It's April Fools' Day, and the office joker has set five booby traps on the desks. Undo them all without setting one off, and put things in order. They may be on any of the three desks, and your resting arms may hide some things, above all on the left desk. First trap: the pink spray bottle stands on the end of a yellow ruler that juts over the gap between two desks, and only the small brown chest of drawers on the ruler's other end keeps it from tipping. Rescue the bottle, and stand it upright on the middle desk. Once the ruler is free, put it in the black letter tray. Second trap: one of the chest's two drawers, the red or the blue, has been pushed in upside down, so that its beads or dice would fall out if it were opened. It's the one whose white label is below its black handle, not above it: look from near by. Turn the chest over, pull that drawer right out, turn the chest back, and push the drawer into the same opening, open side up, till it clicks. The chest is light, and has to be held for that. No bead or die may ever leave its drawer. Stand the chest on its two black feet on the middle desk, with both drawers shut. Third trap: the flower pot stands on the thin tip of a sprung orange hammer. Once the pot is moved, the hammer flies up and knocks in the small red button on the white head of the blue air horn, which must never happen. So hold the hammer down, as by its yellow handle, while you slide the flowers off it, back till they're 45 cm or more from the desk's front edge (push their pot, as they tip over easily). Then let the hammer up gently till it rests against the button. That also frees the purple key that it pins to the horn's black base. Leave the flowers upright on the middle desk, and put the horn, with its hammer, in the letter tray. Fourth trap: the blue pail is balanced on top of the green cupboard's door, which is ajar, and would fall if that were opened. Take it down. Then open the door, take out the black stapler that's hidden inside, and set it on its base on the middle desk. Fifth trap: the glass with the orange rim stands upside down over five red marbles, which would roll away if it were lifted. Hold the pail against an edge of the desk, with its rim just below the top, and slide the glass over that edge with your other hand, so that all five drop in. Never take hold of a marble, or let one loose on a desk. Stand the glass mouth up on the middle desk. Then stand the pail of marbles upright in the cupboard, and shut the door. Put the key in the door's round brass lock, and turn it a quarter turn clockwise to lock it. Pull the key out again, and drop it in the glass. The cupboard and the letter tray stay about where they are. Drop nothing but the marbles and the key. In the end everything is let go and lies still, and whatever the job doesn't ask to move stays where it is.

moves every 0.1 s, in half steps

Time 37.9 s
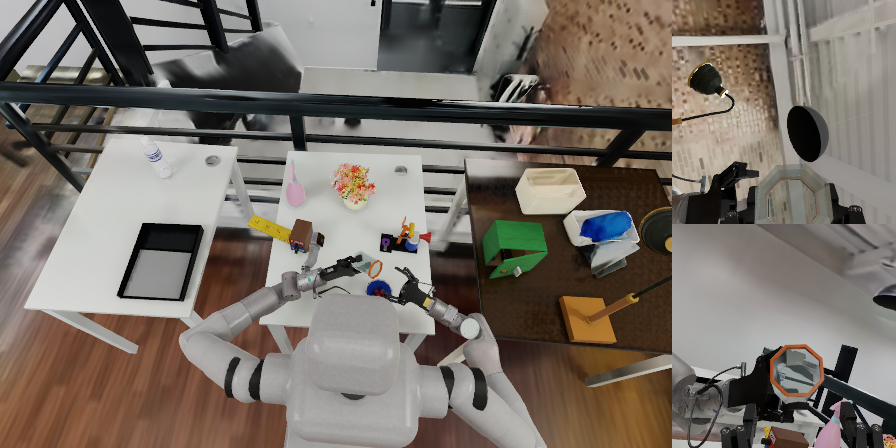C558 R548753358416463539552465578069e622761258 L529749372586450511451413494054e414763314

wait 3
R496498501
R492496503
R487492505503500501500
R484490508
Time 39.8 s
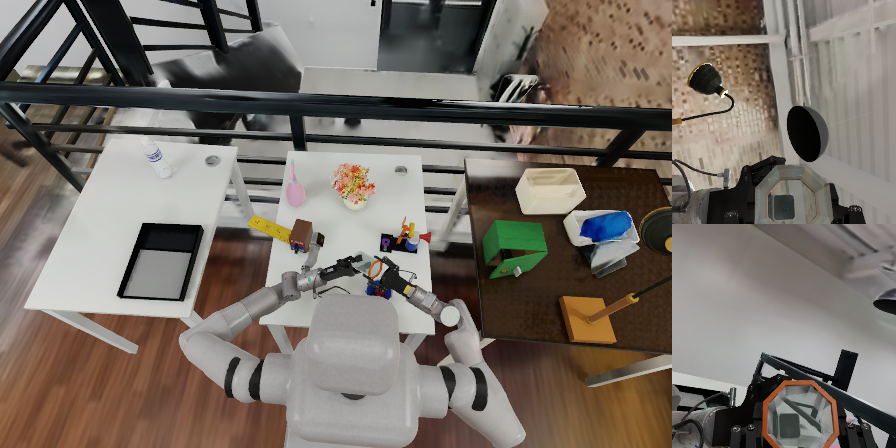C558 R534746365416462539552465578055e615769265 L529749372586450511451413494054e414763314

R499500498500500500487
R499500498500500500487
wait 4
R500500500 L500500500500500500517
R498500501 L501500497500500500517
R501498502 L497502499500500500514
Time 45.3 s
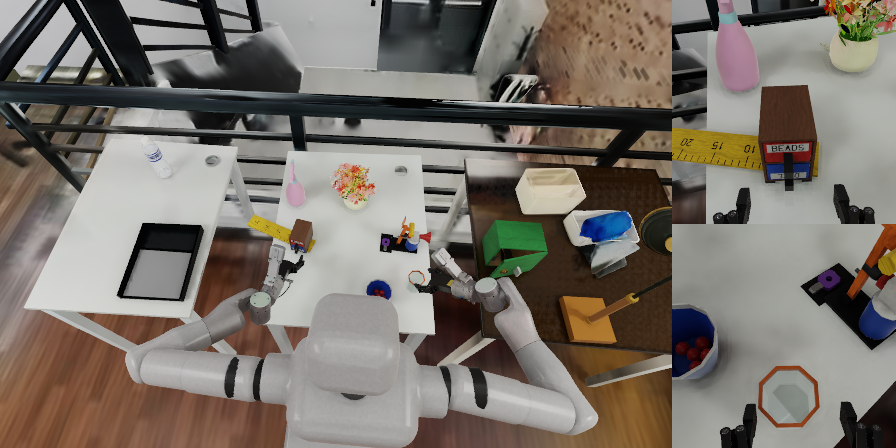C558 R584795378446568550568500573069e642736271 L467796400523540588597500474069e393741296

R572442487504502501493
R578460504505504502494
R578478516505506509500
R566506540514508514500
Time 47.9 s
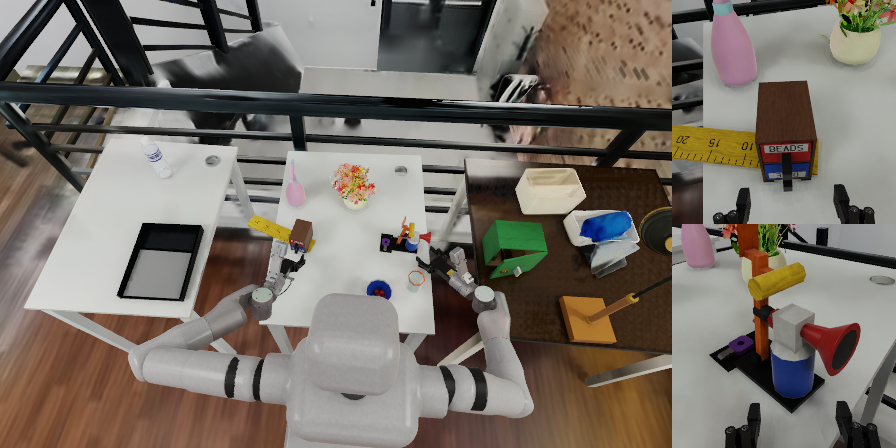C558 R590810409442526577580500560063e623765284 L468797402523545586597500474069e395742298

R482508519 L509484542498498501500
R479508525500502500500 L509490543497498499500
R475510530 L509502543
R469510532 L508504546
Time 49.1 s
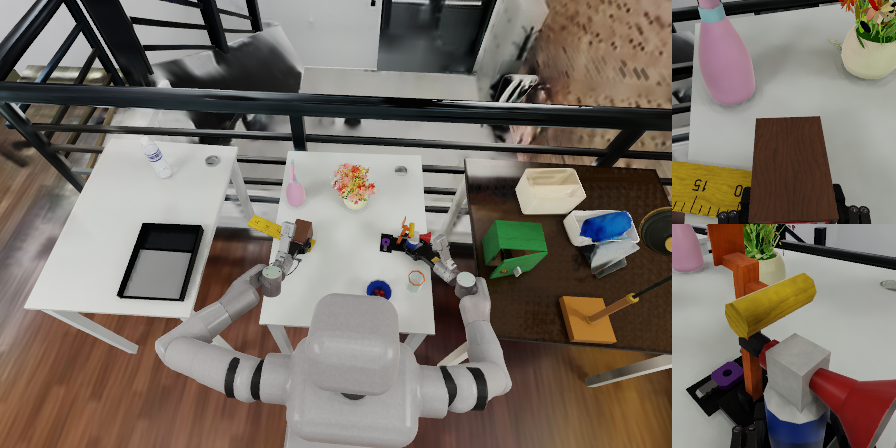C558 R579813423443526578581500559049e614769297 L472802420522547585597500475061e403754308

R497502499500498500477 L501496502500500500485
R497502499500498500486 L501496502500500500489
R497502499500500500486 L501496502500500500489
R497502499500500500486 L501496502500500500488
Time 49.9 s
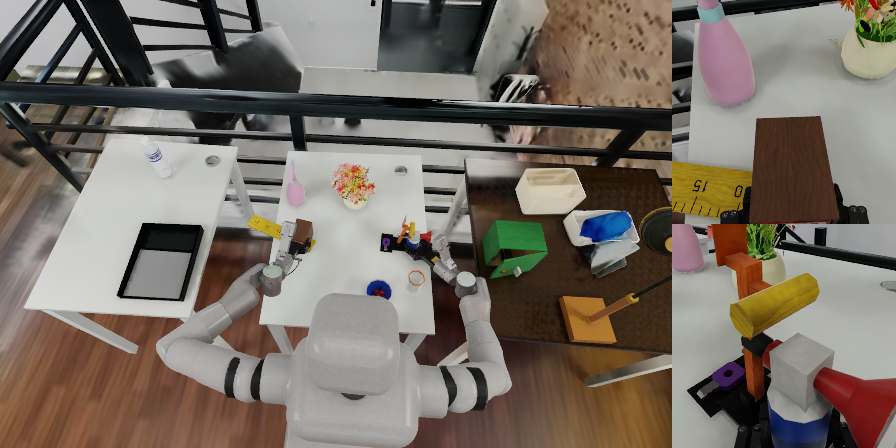C558 R579813423443526578580500559045e614769297 L473802420522548585597500475060e404755308

R497502499
R497504497
R497504497
R497502497
R497502499
R497502499
R497502497
R497504497
R497502499
R497502499
R497504497
R497504497
R497502499
R497502499
R497502497
R497504497
R497502499
R497502499
R497504497
R497504497
R497502497
R497492499
R498482501
R498464501
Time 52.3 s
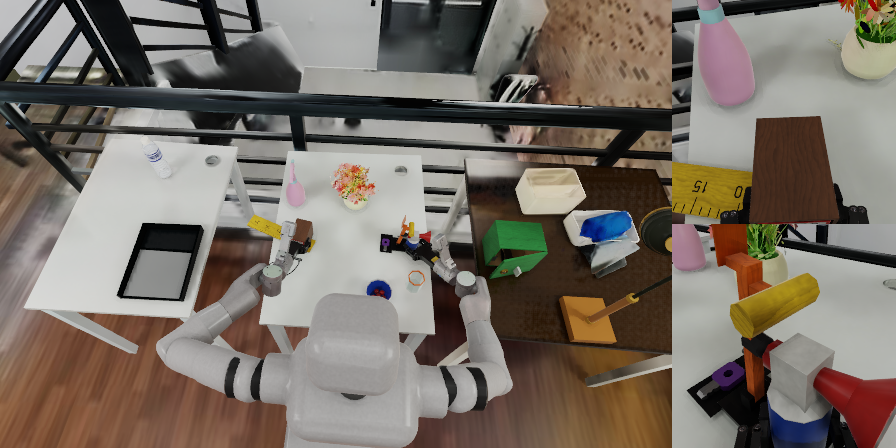C558 R579812422442527577580500560045e615769296 L473801420522547585597500475060e404755308

R496448501503502501490
R489430500503506501490
R482424498503508501490
R466418495504512501490
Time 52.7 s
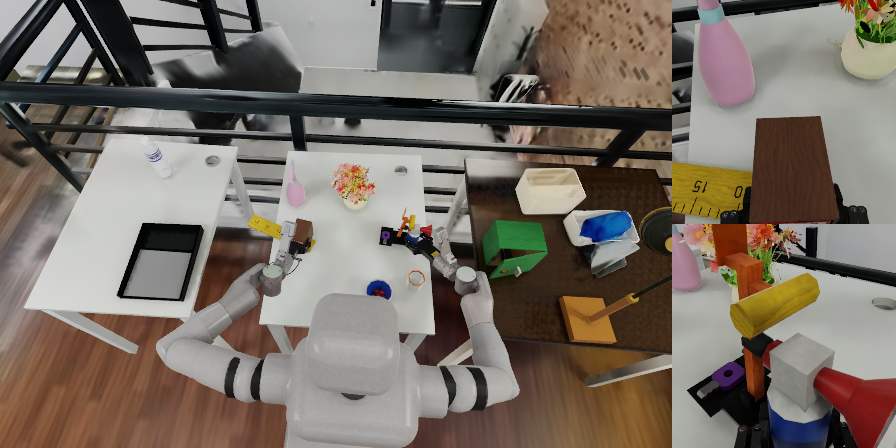C558 R577800423448527581584500555045e617768292 L473801420522547585597500475060e404755308

R455422493503518501490
R435436490503522501490
R421448488503528503490
R408466487501532504490
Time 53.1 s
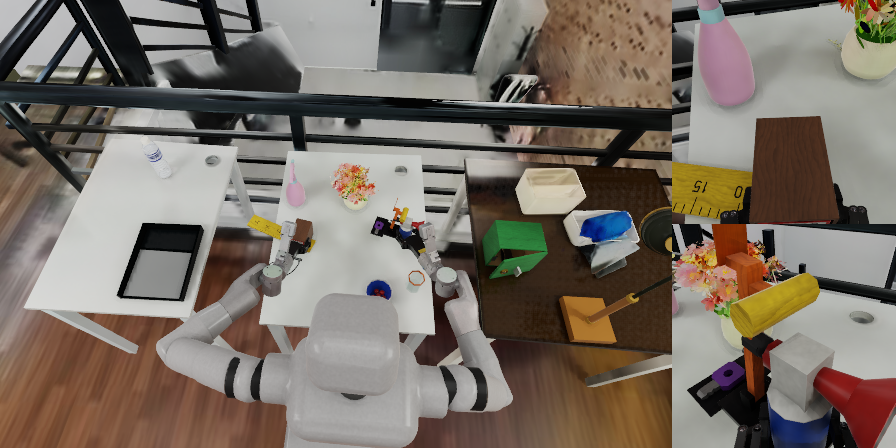C558 R568790422466528590593498536046e611773287 L473801420522547585597500475060e404755308

R399478486502534506490
R395488485502534506490
R393494486502536506490
R393502488502536506490
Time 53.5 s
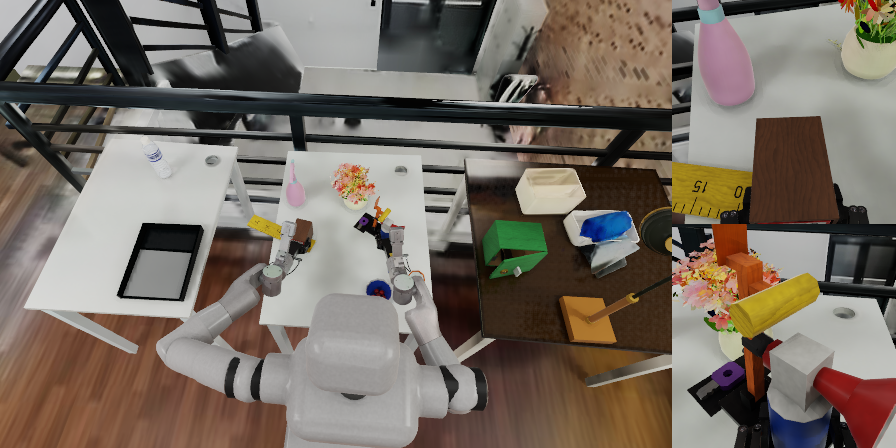C558 R551789420493527596600497508046e590781286 L473801420522547585597500475060e404755308

R396512489503534508490
R402526489502532506490
R407536489499532504490
R416548492499528504490e425490540
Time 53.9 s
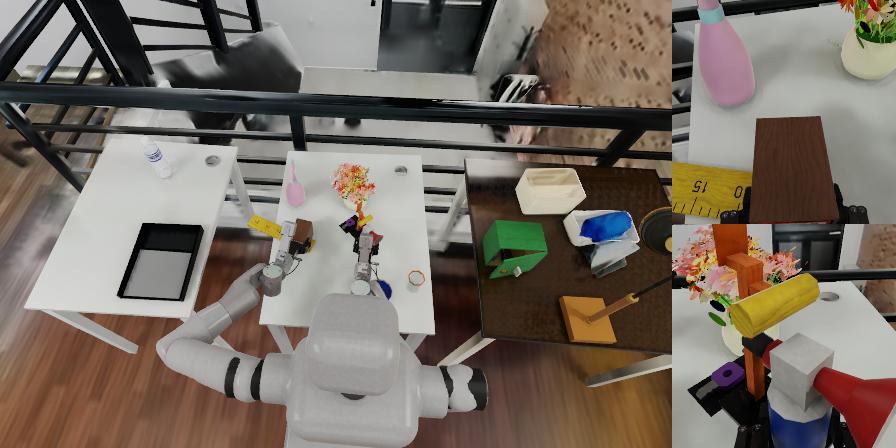C558 R535797417517527595599499483046e568783288 L473801420522547585597500475060e404755308

R424550496501524504490e447486553
R448548502504516499490
R456546503503510501490
R474538503
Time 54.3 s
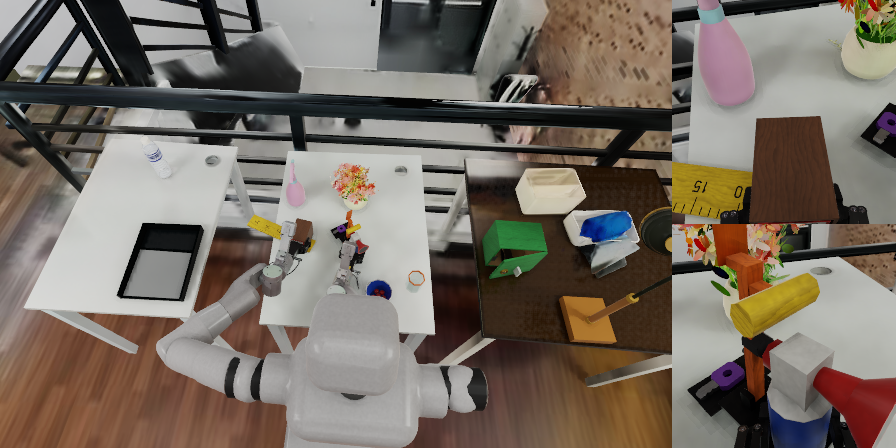C558 R526809416527527592596500472046e562781297 L473801420522547585597500475060e404755308

R485526505
R491516505e508494527
R494514502e510494526
R496502506
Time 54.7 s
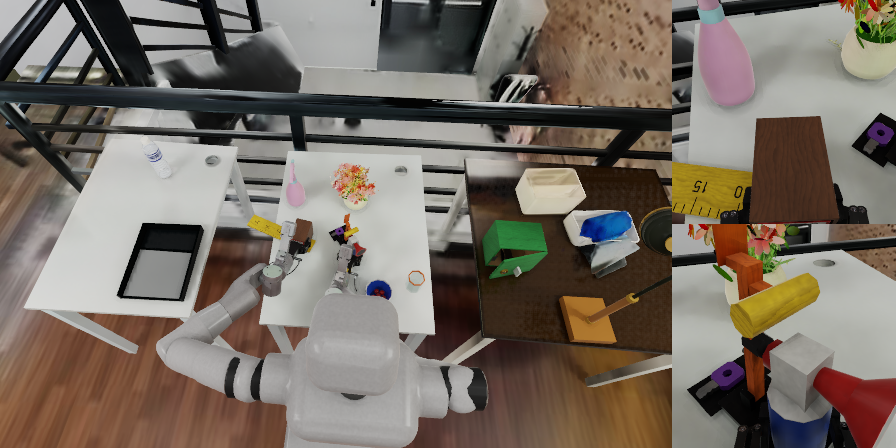C558 R525813416527527592596500472046e563780301 L473801420522547585597500475060e404755308

R498504505
R498502501502502499516
R497502499500500500516
R496500499500500500513e505498509
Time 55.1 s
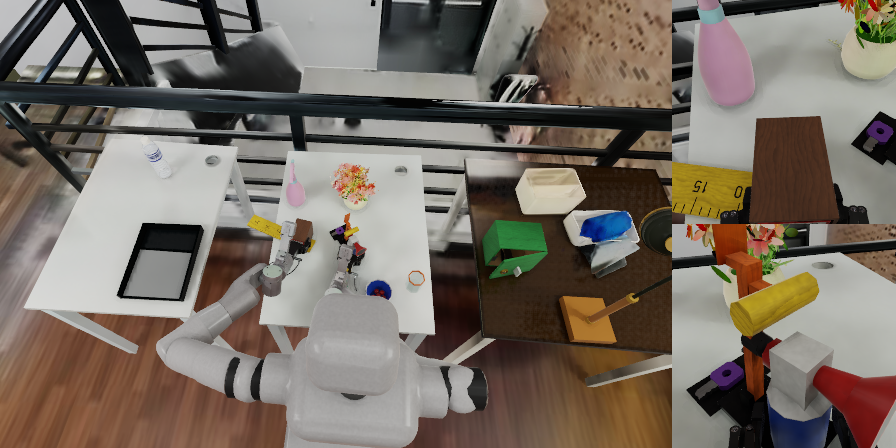C558 R525813417528526592596500471058e563779302 L473801420522547585597500475060e404755308

R496500499e505498509
hold
hold
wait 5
R495500487 L500502500
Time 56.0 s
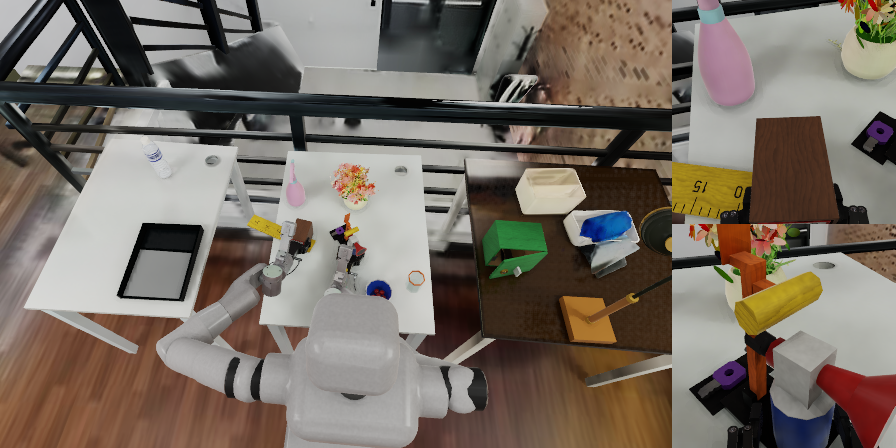C558 R525813417528526592596500471059e563779303 L473801420522547585597500475060e404755308

R490498472 L502502499
R482496451 L502500499
R480498439
R486484437498492501511 L499492496
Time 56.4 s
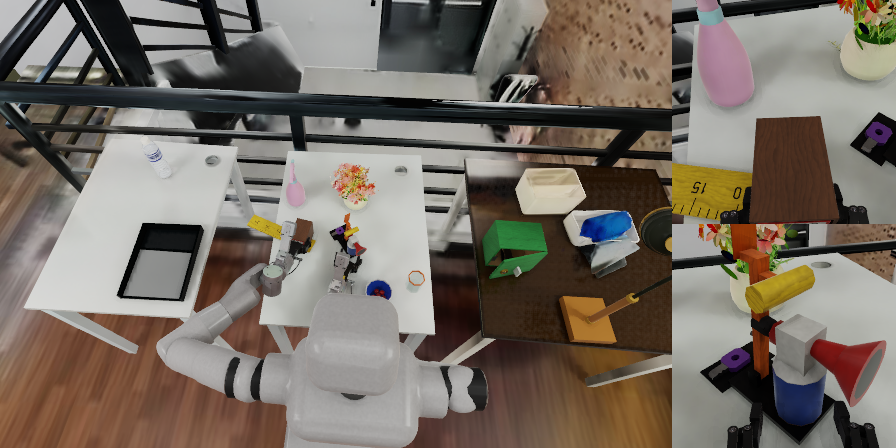C558 R522811408527525593596500472061e565781297 L473801420522547585597500475060e404754308

R493472439497488499511 L498482494
R511444449497478499507 L497468492
R521426458496468501500 L497458491500502500490
R539402473498460501500 L513440483500512500490
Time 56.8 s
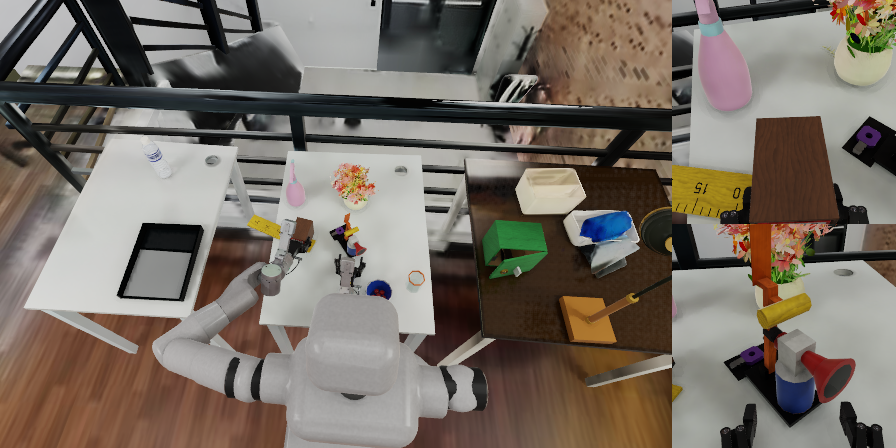C558 R523799399509528595600500490069e581782290 L474795417524548584596499473060e402751307

R548390478497454499500 L525430474501522502490
R556380484497454499500 L546416464503536501490
R556378484499454498500e630452489 L560410455503544501490
R551380488502450499500e627436492 L567404450503550501490
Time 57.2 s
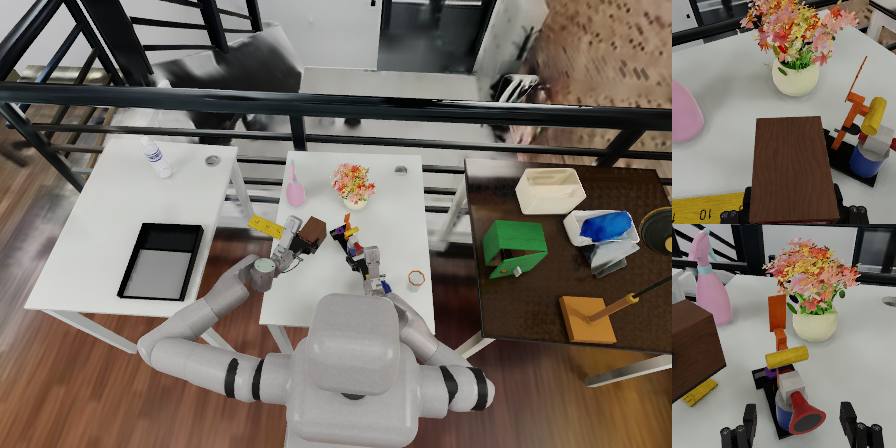C558 R530778395475532592597501526069e608774288 L486780408547548574585499447060e397743306

R548388487502448499500 L571402449503552501490
R547400489506446498500 L571402449503552501490e498482513
R544404492510442498500 L573400448504552501490e507494525
R550416490510438498500 L575398449504552499490
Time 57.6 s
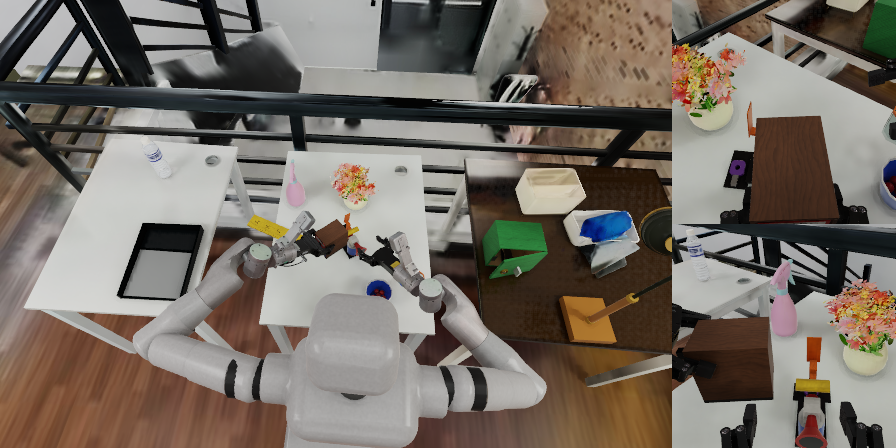C558 R535758390437528572576503565069e631755288 L501761396571548551558499419060e397739310

R553422489510438498500 L577398449502552499490
R563424481508438497500 L575398454504552499490
R566418470506438498500 L578400450503554497490
R573416467506442498500 L574406452501552497490
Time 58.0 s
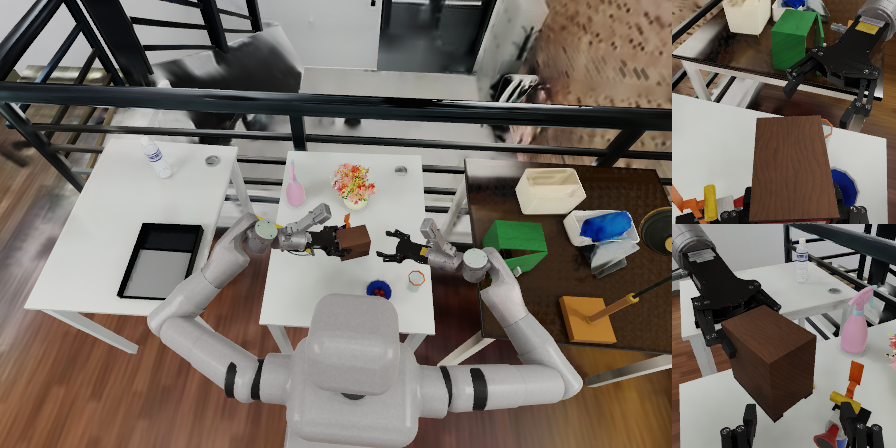C558 R545743382410526535536502593069e640738290 L517743384586547519522499403060e403737323

R569416462504442499500 L574408452502548499490
R557430471504454499500 L561424463502540499490
R544438480504464499500 L550438469502532499490
R522464490502480499500 L526468489500516500490
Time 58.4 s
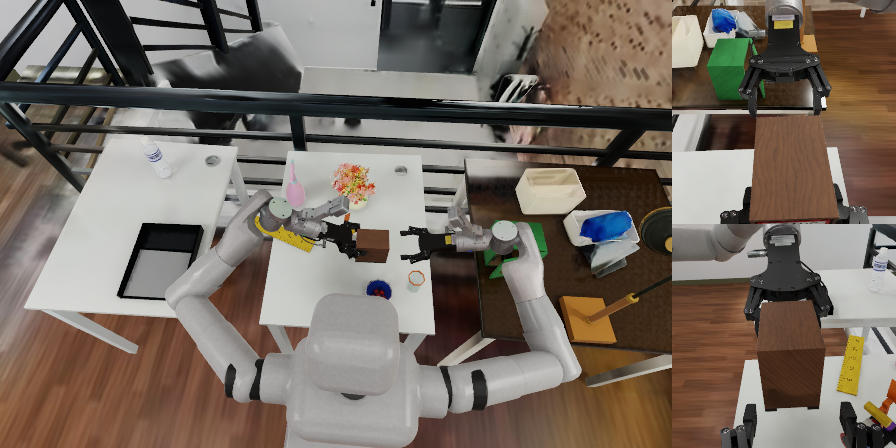C558 R556731375404526505505501600069e640735298 L528729376588547497496500400060e412732336

R506482504 L508486497
L499500503
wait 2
R497502497
R494502496500502500500
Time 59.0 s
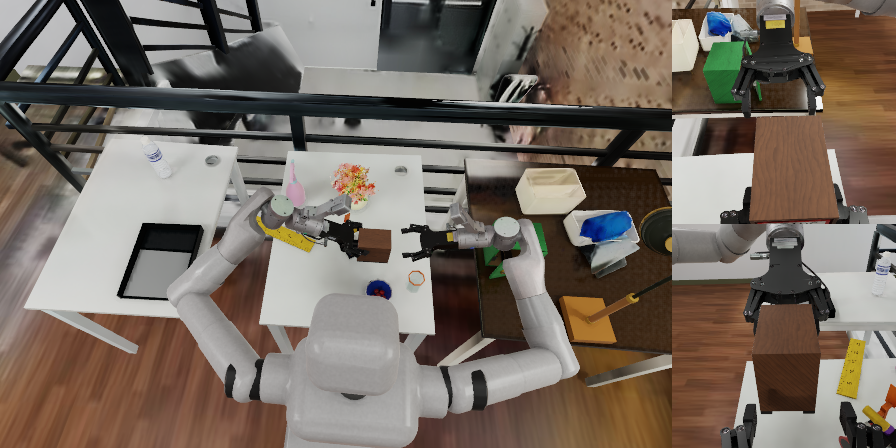C558 R556730375404526504504500600069e640734299 L528728376588547496495500400060e413731337

R488504491
R485504488501502502500e511482483
R475508490e509484488
R470512494
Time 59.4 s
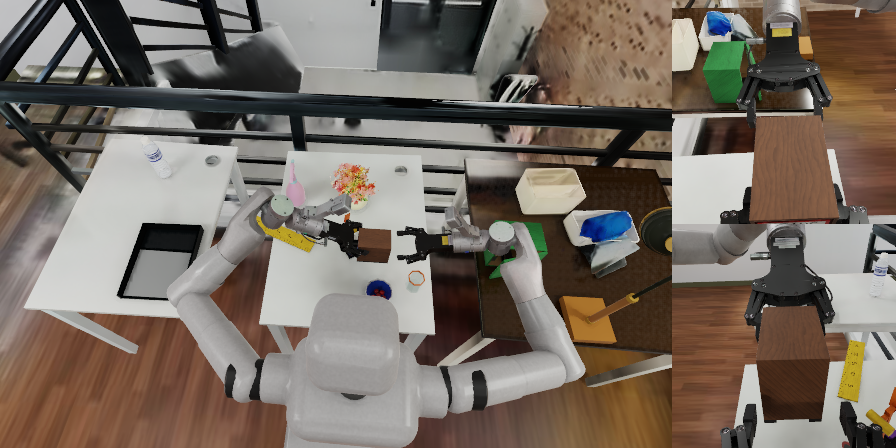C558 R552732374403525506506500600069e641733298 L528728376588547496495500400060e413731337

R458510496
R452510498
R452510498
R457508499
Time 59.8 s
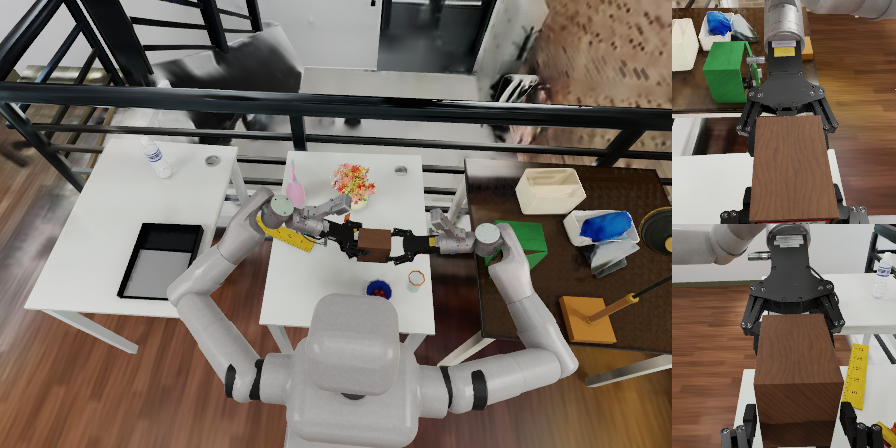C558 R543734374403526506506500600069e639735300 L528728376588547496495500400060e413731337

R468506499
R478504499
R489502500502500499477
R496500499502500499477e504492499
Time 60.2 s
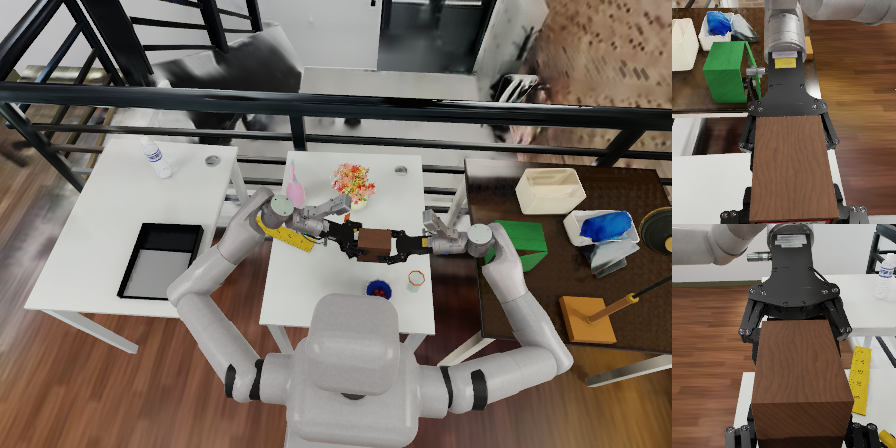C558 R540735374403526506506500600061e638737302 L528728376588547496495500400060e413731337

R497500499500500500484
R500498500500500500487
R500498500500500500487
R499498498500500500487
R499500498
R497500499
R497498499
R500500500
